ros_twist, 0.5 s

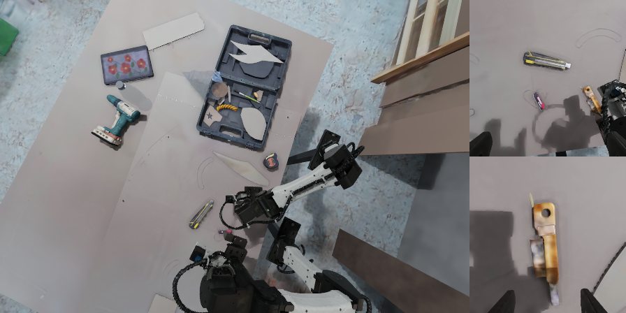R 237 119 67, 18 10 -98, 42 -91 -2, 55. L 280 278 316, 47 0 -88, -1 -100 0, 94. Camera 337 56 938, 4 -8 -100, -90 -45 0

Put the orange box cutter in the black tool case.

right_twist: {linear: {x: 0.002, y: 0.003, z: -0.034}, angular: {x: 0.00, y: 0.00, z: 0.01}}
right_gripper: {position: 0.055}
left_twist: {linear: {x: 0.000, y: 0.000, z: 0.000}, angular: {x: 0.00, y: 0.00, z: 0.00}}
left_gripper: {position: 0.094}
